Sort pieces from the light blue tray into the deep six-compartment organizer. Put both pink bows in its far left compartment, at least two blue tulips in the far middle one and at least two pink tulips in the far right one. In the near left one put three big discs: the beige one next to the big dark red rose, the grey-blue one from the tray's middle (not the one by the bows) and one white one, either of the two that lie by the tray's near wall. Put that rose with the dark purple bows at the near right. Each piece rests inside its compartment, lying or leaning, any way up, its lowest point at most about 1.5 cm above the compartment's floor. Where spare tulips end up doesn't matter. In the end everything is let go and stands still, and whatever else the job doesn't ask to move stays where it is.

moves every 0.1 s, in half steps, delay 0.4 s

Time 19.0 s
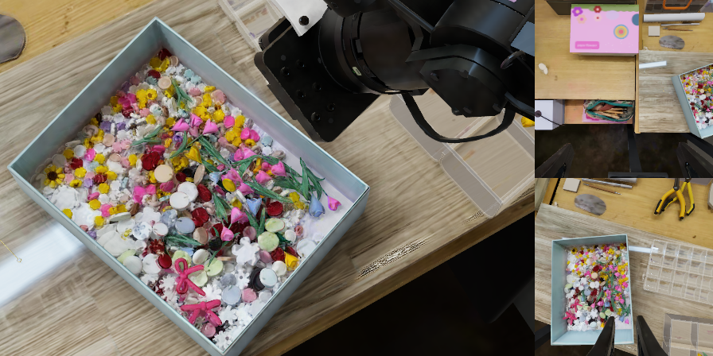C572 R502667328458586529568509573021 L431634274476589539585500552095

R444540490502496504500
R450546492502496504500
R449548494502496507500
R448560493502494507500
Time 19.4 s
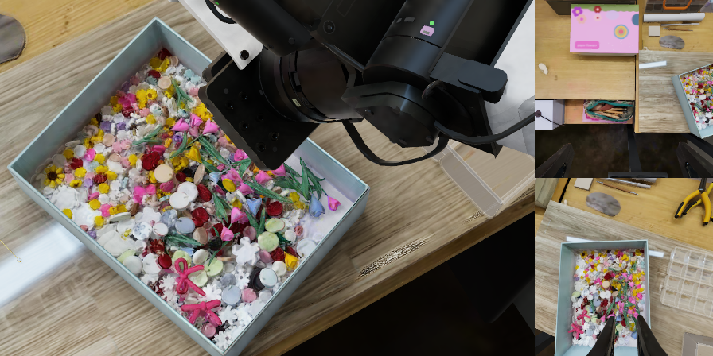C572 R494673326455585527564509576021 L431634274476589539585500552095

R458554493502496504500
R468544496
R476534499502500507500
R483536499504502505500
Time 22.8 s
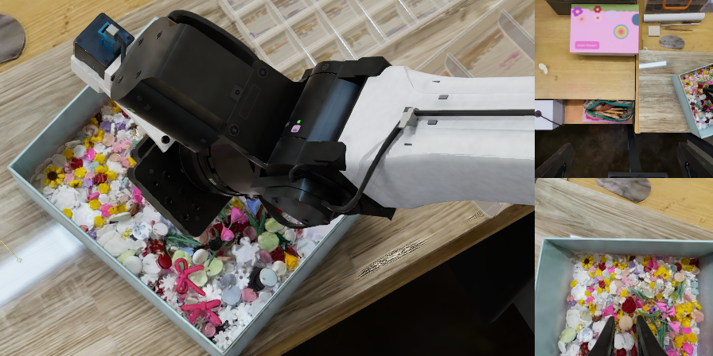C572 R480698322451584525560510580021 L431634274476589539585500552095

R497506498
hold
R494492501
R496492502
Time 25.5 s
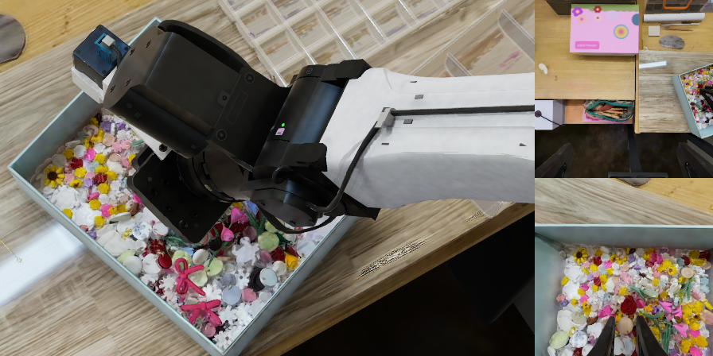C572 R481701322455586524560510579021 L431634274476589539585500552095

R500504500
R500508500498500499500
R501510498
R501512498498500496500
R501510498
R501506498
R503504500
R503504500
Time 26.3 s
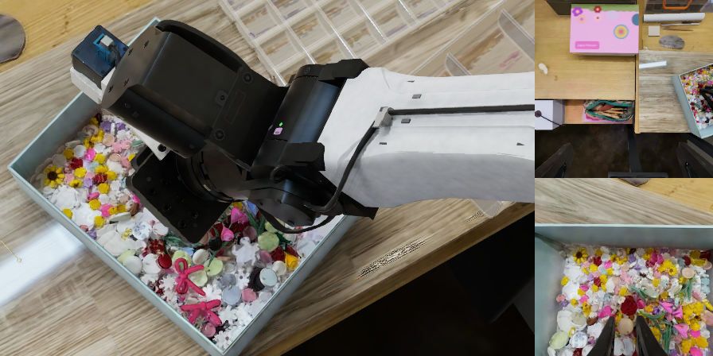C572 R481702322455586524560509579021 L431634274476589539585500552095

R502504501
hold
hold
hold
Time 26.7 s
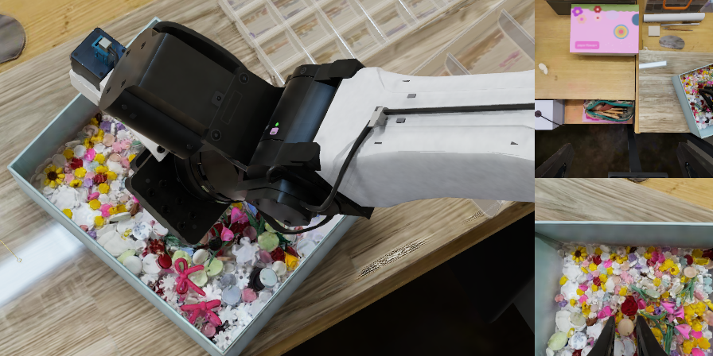C572 R481702322456587523560509579021 L431634274476589539585500552095

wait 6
R500500500499500502495
R500500500499500502495
R500500500499500502495
R500500500499500502495
R498500499499500502495
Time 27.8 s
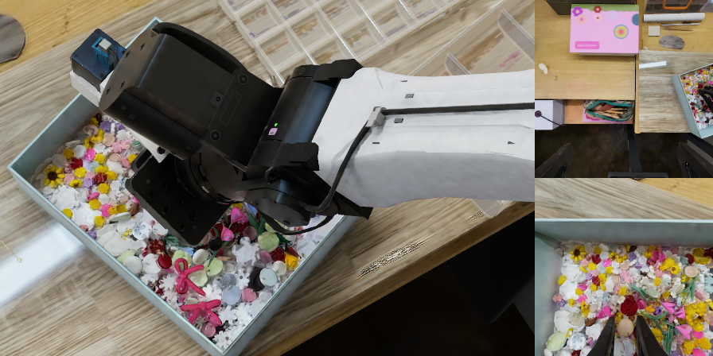C572 R481703322457587523560509579021 L431634274476589539585500552095

R498500499500498500495
R498500499500498500495
hold
R500500500500500500509
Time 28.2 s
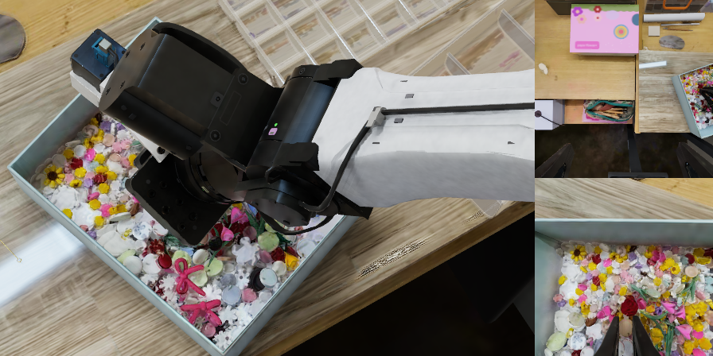C572 R481703322456587523560509579013 L431634274476589539585500552095

hold
hold
hold
R497490500502500504500
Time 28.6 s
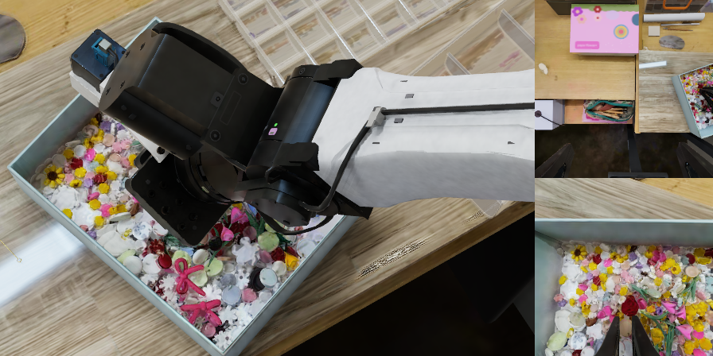C572 R481703322456587523560509579013 L431634274476589539585500552095

R496480502502500507500
R493470502504500508500
R492460504504500511500
R492458504506500512500
R492458504506500512500
R493466502506500509500
R496476502502500507500
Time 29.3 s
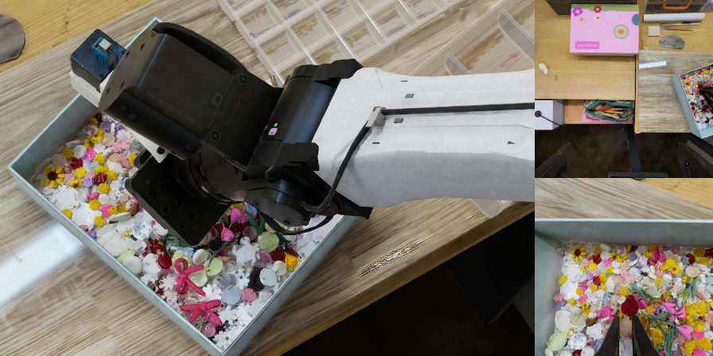C572 R481703322456587523560509579013 L431634274476589539585500552095

R498478503502500507500
R496478502502500507500
R496478502502500507500
R494478501502500507500
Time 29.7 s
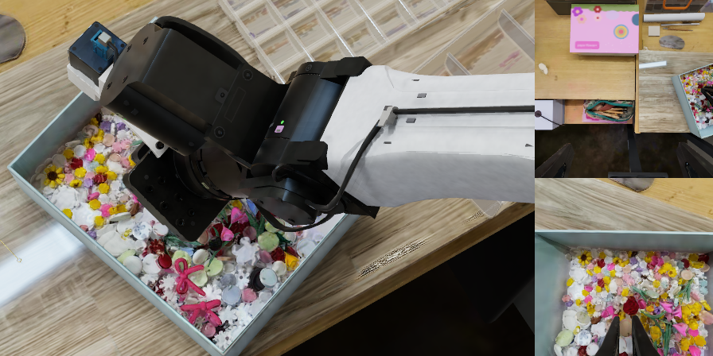C572 R480700322454586524560510580013 L431634274476589539585500552095

R496478502502500507500
R494478501502500507500
R496478502502500507500
R494478501502498507500
R496478502502500507500
R494478501502498507500
R496478499502498507500
R494478501502498507500
R496478499502498507500
R496478499502498507500
R496478499502498507500
R496478499502498507500
R496478499502498507500
R496482499504500505500
R498490499
R500498500
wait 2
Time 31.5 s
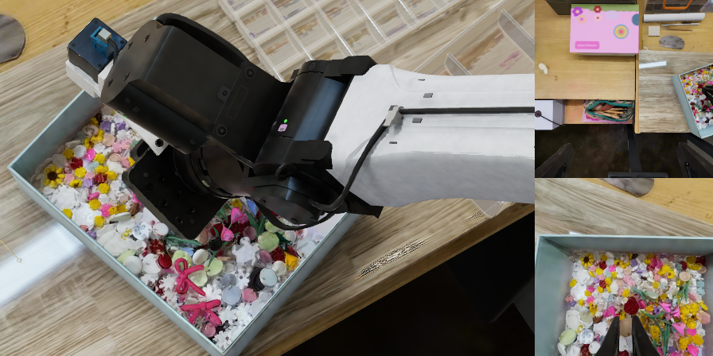C572 R480698322453585524560510580013 L431634274476589539585500552095

hold
R502492501
R502480501
R512452501
R519424502498500499500
R546430502493504490500
R572454502486506479500
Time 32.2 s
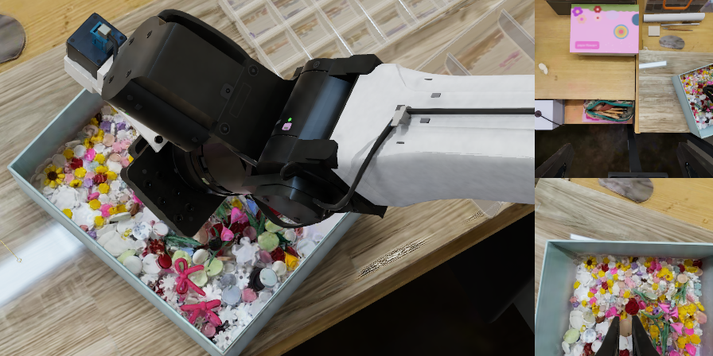C572 R479697322452584525559511580013 L431634274476589539585500552095

R594488499480508470500
R606514493475506463500
R608516487474504465500
R605508487474504468500
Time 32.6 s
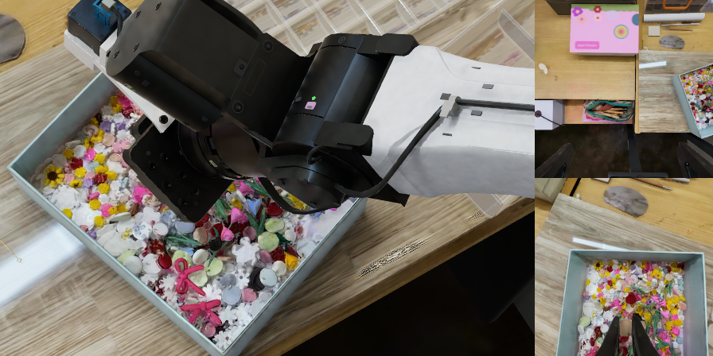C572 R482686323451583526560511579013 L431634274476589539585500552095

R580502488481502475500
R579502485481502475500
R584502486479502474500
R598502490476504472500
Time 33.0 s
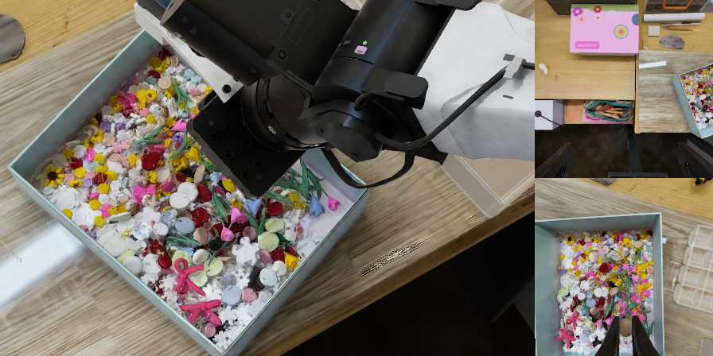C572 R496686324465591520567510574013 L431634274476589539585500552095

R577498491481502478500
R578498487480500477500
R582498485478500476500
R597498486475502473500
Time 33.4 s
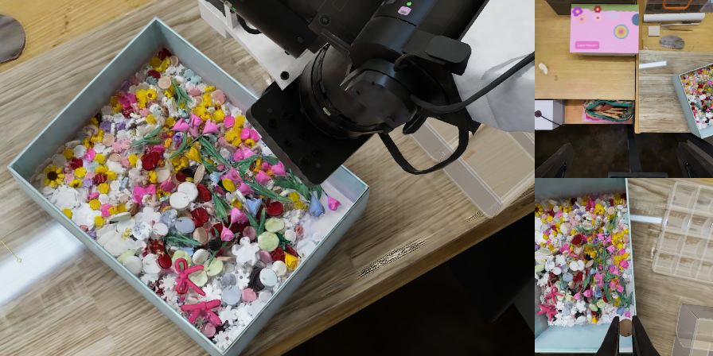C572 R508686324476596514571508570013 L431634274476589539585500552095

R577498485480502480500
R577498481479500479500
R583498480478500476500
R599498482473502472500
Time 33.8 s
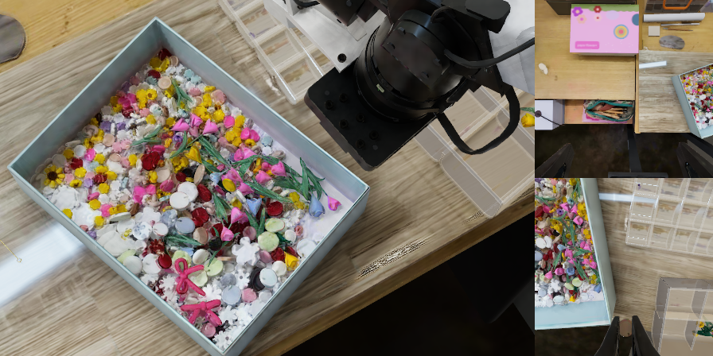C572 R520687325486599507574506567013 L431634274476589539585500552095

R581498483478502476500
R567522481480498480500
R556544482482496481500
R555560481482498481500
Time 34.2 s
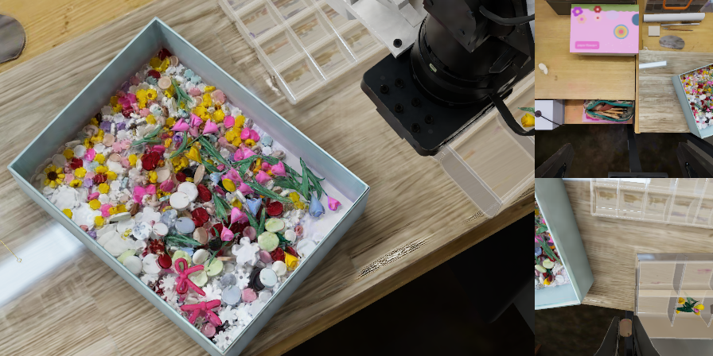C572 R531687325494600500578504563013 L431634274476589539585500552095

R545568484485498483500
R528562486488496489500
R516554489492496491500
R512546491493496492500
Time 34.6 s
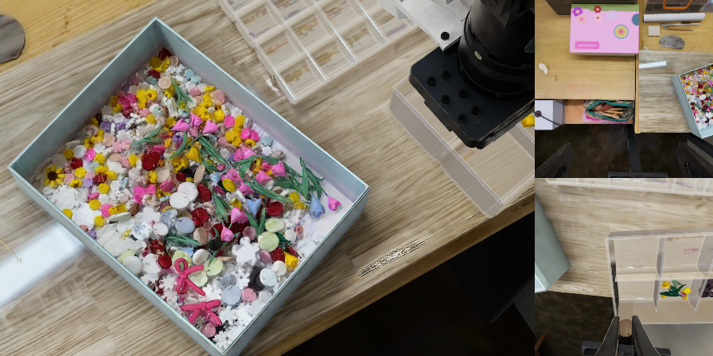C572 R540689325501600495579503561013 L431634274476589539585500552095

R512540491493496492500
R514530488492496494500
R515528487490498493500
R515528484490498493500
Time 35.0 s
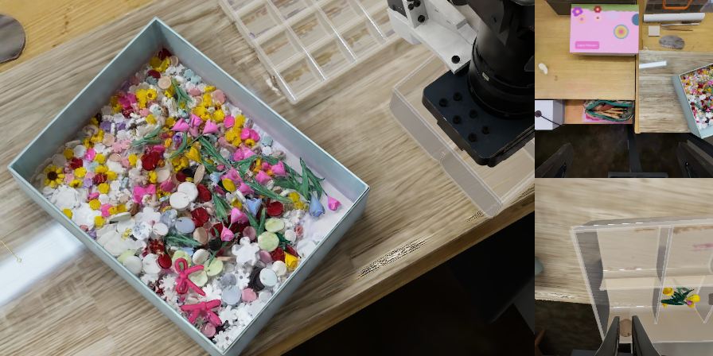C572 R543697325504600492580502561013 L431634274476589539585500552095

R516532482489498492500
R517532481489498492500
R516530482489498492500
R516524482489498492514
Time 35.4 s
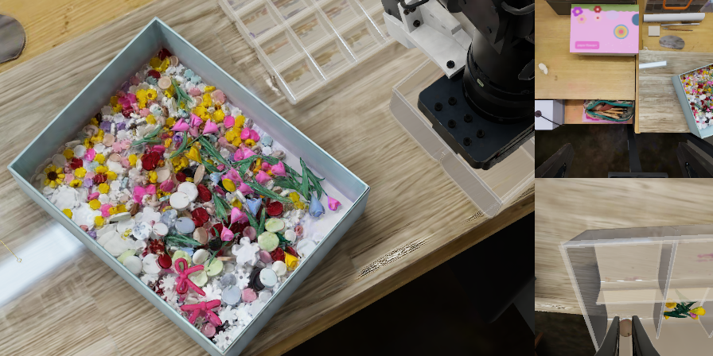C572 R542700326503600494579502561013 L431634274476589539585500552095

R516520482489498492510
R517516481489498492505
R519516479487498490500
R520516477487498490500
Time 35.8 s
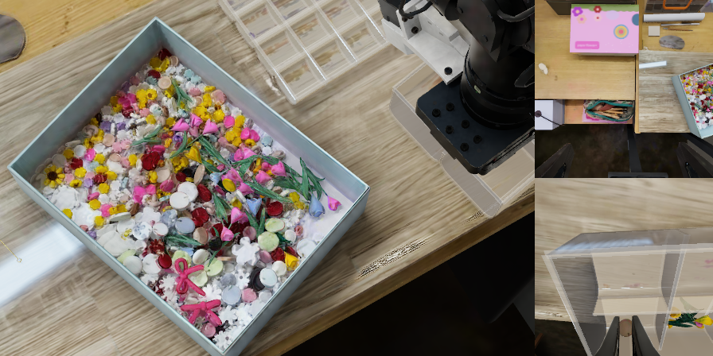C572 R542703326503600494579502561016 L431634274476589539585500552095

R520514477487498490500
R519514479487498490500
R519514479487498490500
R519514479487498490500
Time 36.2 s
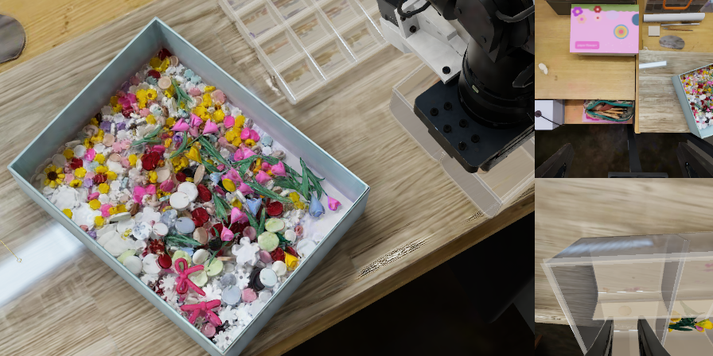C572 R542703326503600494579501561024 L431634274476589539585500552095

R519514479487498490500
R519514479487498490500
R519510479489498492500
R516506482492498494500
R514502485494500495500
R513502487494500495500
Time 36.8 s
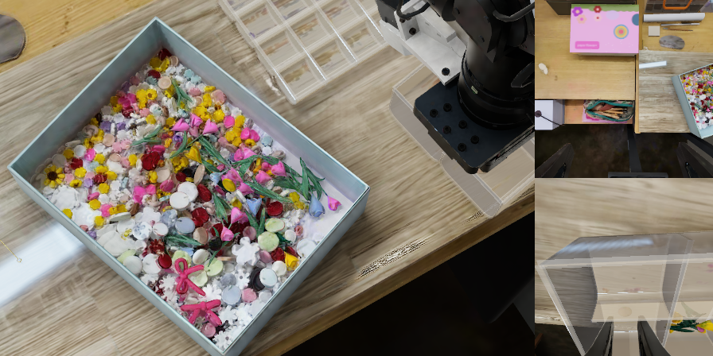C572 R542704326504600493579502561024 L431634274476589539585500552095

R511502488494500495500
R511500488494500495500
R511502488494500495500
R511502488495500496500
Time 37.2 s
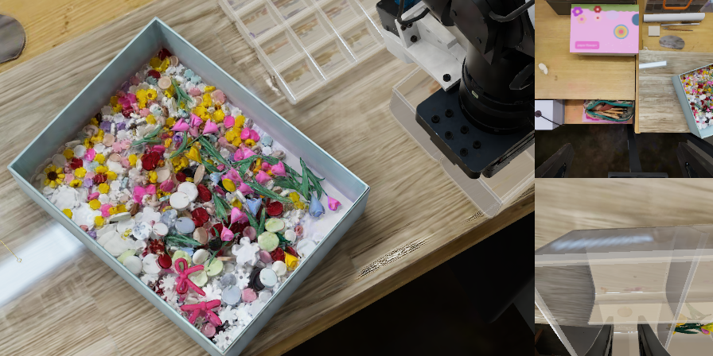C572 R543705325505599491579502561024 L431634274476589539585500552095

R511502488495500496500
R511502488495500496500
R508500489495498496500
R508500489496498495500
R507500490496500495500
R507500490
R507500490
R507500490
R507500490
R506500489
R504500491
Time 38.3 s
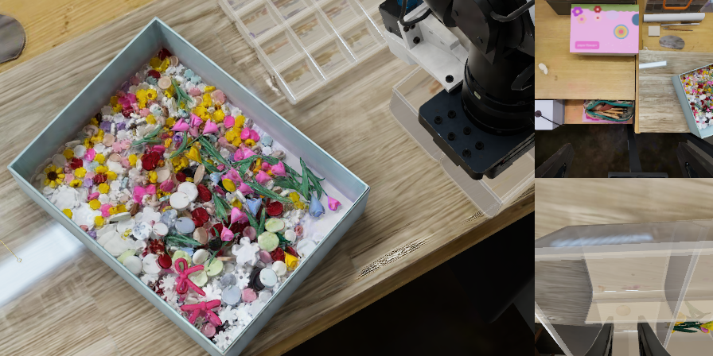C572 R544705324506599491579501561024 L431634274476589539585500552095

R503500492
R504500495
R502500497
hold
R501490496
R501480496
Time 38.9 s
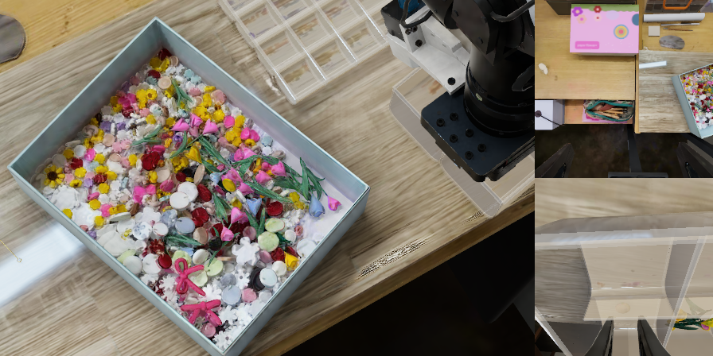C572 R544705324507599490579501561024 L431634274476589539585500552095

R501448498
R498418503
R466394502506506505495
R443390489506512505495
R425426473502518504495
R418460463500524503500
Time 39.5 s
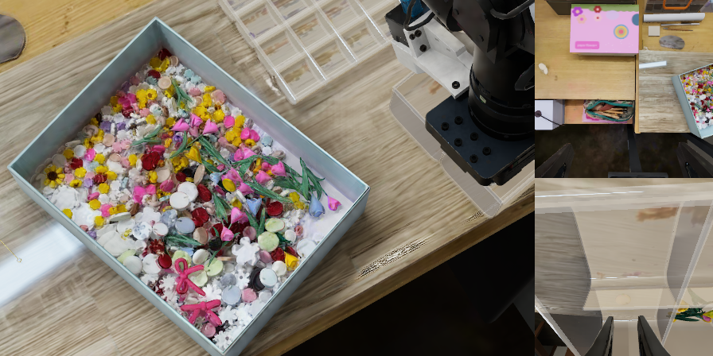C572 R546704322509599487579501561024 L431634274476589539585500552095

R418484463500530503500
R437492474499528504500
R431494482502528507500
R421492485504530508500
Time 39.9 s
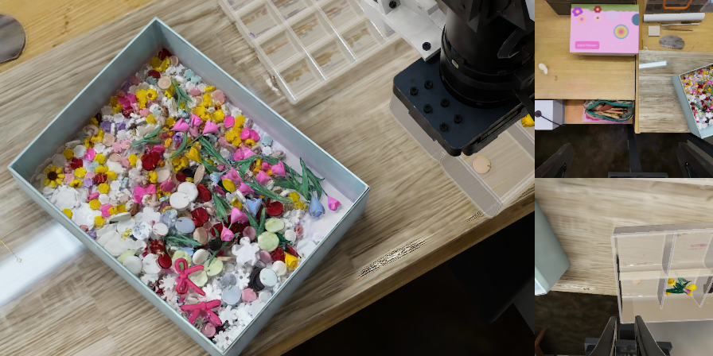C572 R536689323506600493580500560018 L431634274476589539585500552095

R399492484507530510500
R416494489504524511500
R417494490506526512500
R413494489506528512500
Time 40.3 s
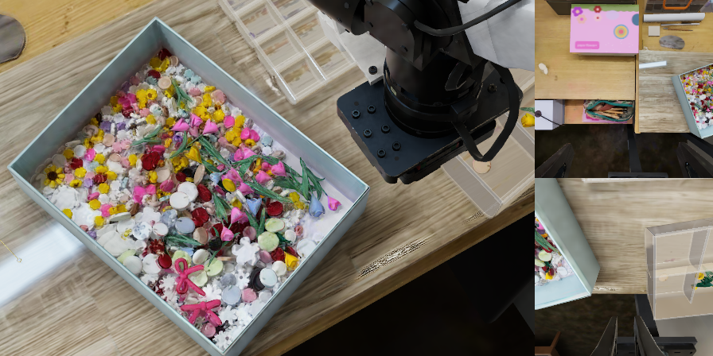C572 R528688318506600493585499552017 L431634274476589539585500552095

R397492484509530512500
R414494487507522510500
R417500490507526510500
R418504493507528510500
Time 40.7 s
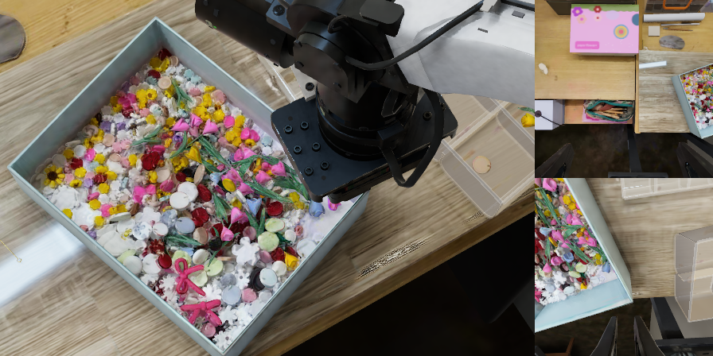C572 R517688315504600494590499544017 L431634274476589539585500552095

R409506491509530512500
R420504489509524512500
R444516498508518509500
R461524505507514508500
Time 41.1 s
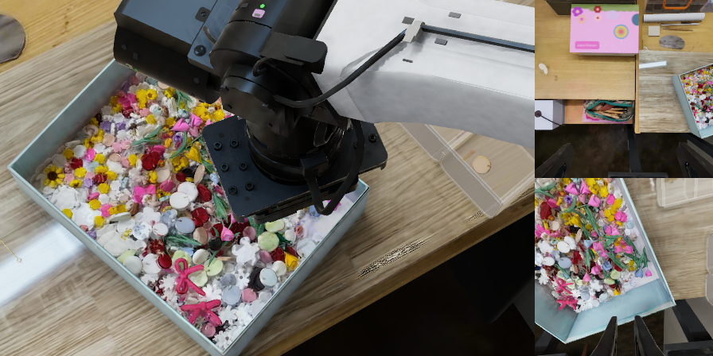C572 R505688312501600496594500535017 L431634274476589539585500552095

R468530509505508506500
R472532507505506506500
R478530503505502504500
R480528500
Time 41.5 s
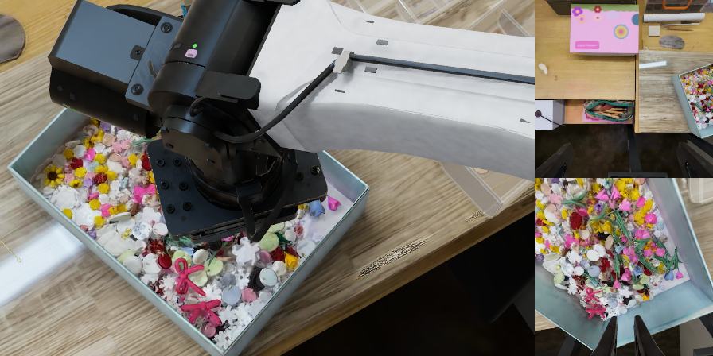C572 R497690309499600498596502528017 L431634274476589539585500552095

R482520501
R487520500
R489520502
R489524502
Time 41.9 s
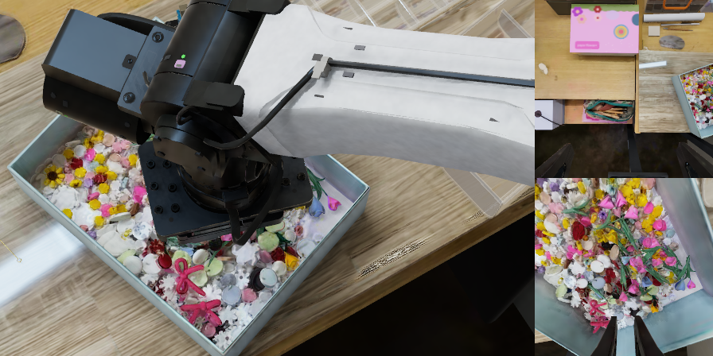C572 R495695310497600499597503525017 L431634274476589539585500552095

R489524502
R489518502
R489512502
R489508502
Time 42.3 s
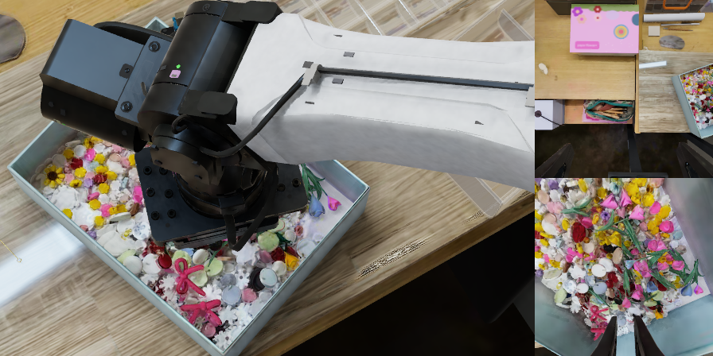C572 R494697310497600499597503525017 L431634274476589539585500552095

R492508501
R492508501
R492508501
R492506501
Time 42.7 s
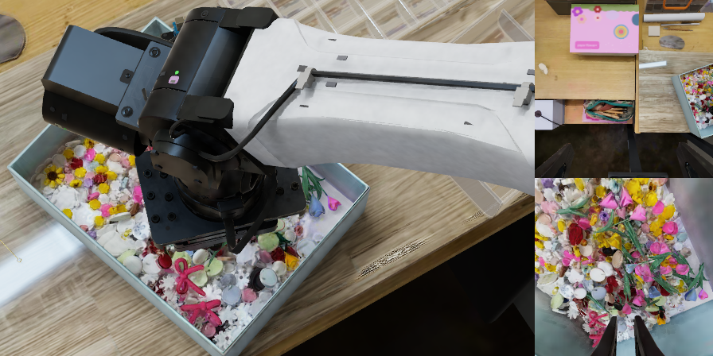C572 R494698310497600499597503525017 L431634274476589539585500552095

R492506501
R492506501
R492506501
R492506501
R493506500
R493506500
R494506501
R494506501
R494506501
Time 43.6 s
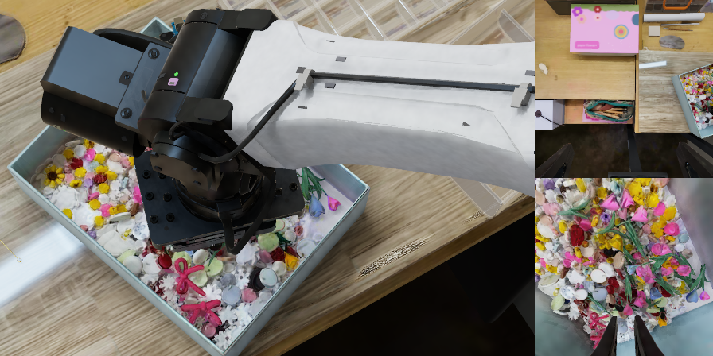C572 R493699310496600499597504525017 L431634274476589539585500552095

R494506501
R496506499
R496504499
R494504501
R494504501
R496504499
R496504499
R494504501
R496504499
R497508500
R500512500
R500512500
R497508500
R494504501
R493502502
R494502501
R494502501
R494502501
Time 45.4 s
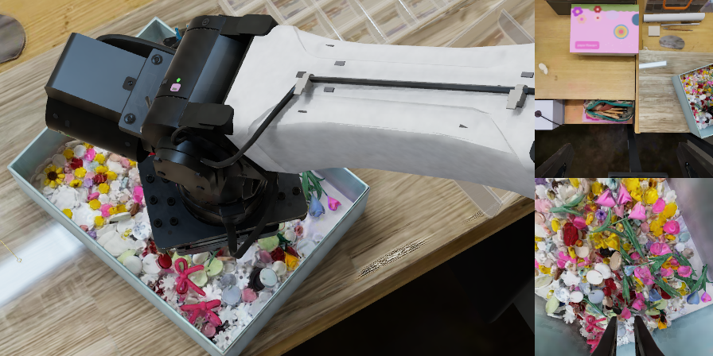C572 R494700309497600499597503525017 L431634274476589539585500552095

R494502501
R494502501
R494502501
R497502500
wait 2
R501508498498502496500
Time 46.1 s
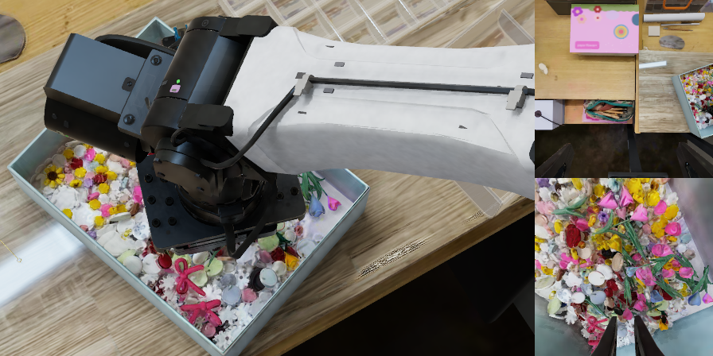C572 R494700310496600500597504525017 L431634274476589539585500552095

R503512500
R504516498498500493500
R504512498
R503510500
R501508498498500496500
R501506498
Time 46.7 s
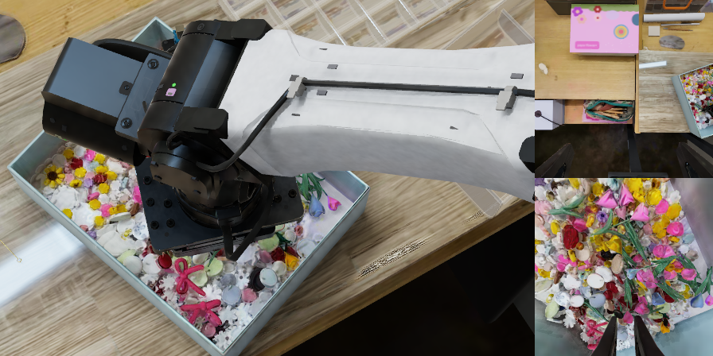C572 R494701310498600500597502524017 L431634274476589539585500552095

R501506498
hold
hold
hold
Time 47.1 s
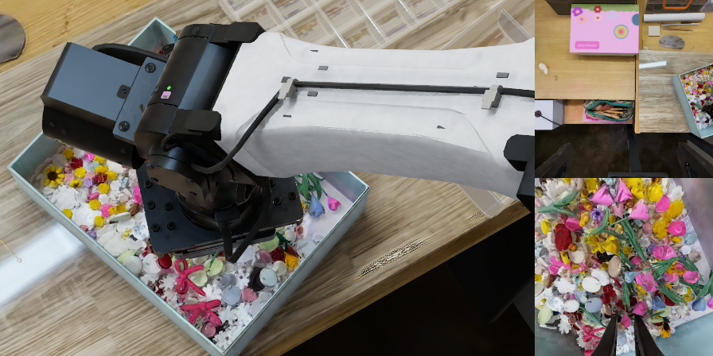C572 R494703309499600499597501524017 L431634274476589539585500552095

R500498500500500500490
R500498500500500500490
hold
R493498500
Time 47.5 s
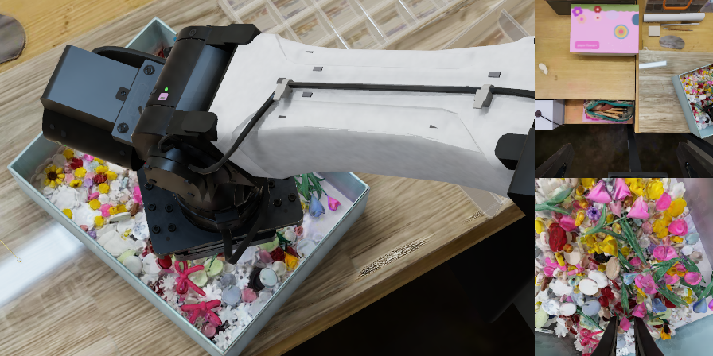C572 R494703309500600499597500524017 L431634274476589539585500552095

R493498500
R493498500
R493498500
R493498500
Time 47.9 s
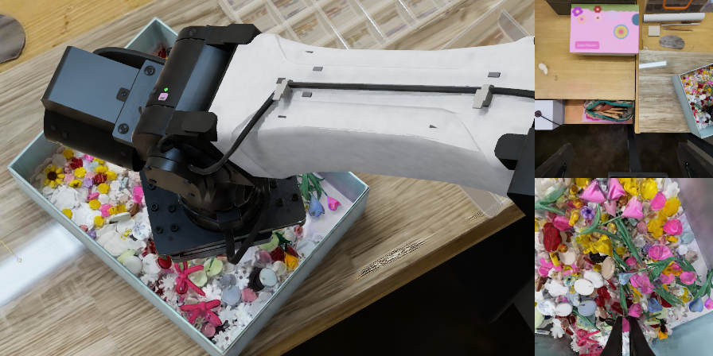C572 R495703309501600499597499524008 L431634274476589539585500552095

R493498500
R493498500
R493498500
R493498500
R493498500
R493498500
R496498499
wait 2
R497490500500500503500
R494480501502500507500
R492470504503500510500
R489460504505500514500
R489458504505500514500
R491458506506500512500
R494466505506500509500
R498474503505500506500
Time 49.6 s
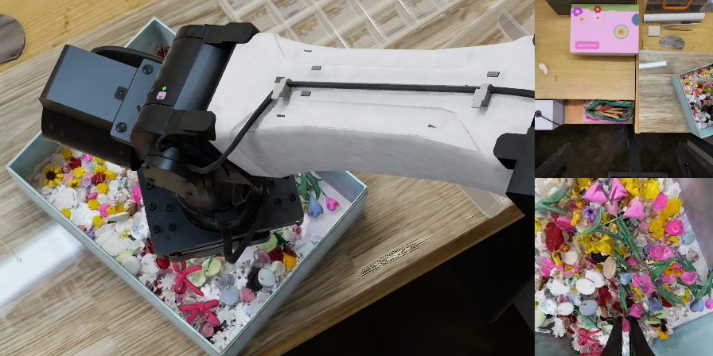C572 R494703309500600499597500524008 L431634274476589539585500552095

R503478502
R503478502
R506478502
R506478502
